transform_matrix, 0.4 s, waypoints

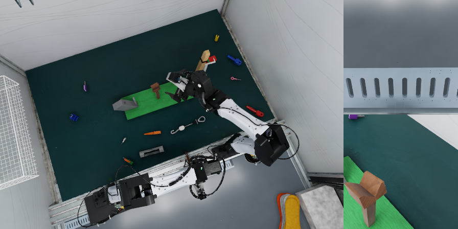R 357 -115 195, 68 57 -47, 70 -69 18, 91. L -43 -76 22, -6 -1 -100, 2 100 -1, 32. Camera 9 12 1093, 23 -8 -97, -34 -94 0
right matrix: 0.221 0.704 0.675 0.357 0.448 -0.688 0.571 -0.115 0.866 0.176 -0.467 0.195; gripper: 0.091
left matrix: -0.998 0.016 -0.058 -0.043 0.016 1.000 -0.007 -0.076 0.058 -0.008 -0.998 0.022; gripper: 0.032

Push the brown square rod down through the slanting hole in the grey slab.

left matrix: -0.998 0.016 -0.059 -0.043 0.016 1.000 -0.011 -0.078 0.058 -0.011 -0.998 0.022; gripper: 0.000
